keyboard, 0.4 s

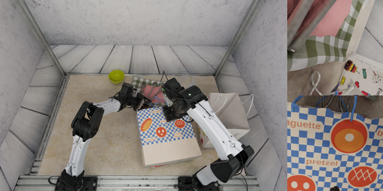R 140 693 363, -6 97 22, 95 -1 32, 0. L 41 886 552, 86 47 18, 41 -86 29, 35. Camera 959, 1 82 57, 100 -1 0

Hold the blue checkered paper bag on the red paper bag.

R> a8 f11 w2 k2 q1 l1 L> d1 f2 s1 x1
